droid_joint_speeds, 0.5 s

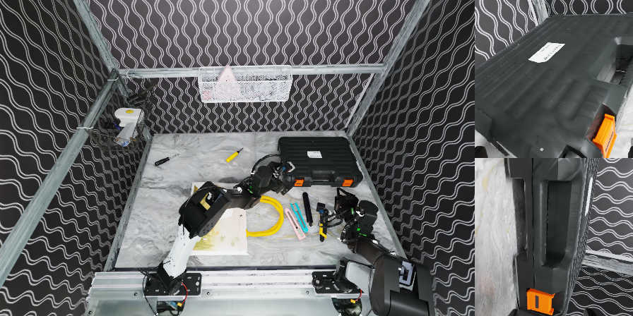R joints -18 63 7 36 -17 -98, 307 -354 92, 94 -1 -34, 34 3 94, 43. L joints -46 126 74 38 8 14, 401 -151 116, 57 -79 -24, -82 -53 -21, 92. Camera -121 56 902, 61 1 -79, -1 -100 -2

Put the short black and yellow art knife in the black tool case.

[0.00, 0.00, 0.00, 0.00, 0.00, 0.00, 0.53, 0.00, -0.19, -0.27, 0.08, 0.01, 0.01, 0.00]
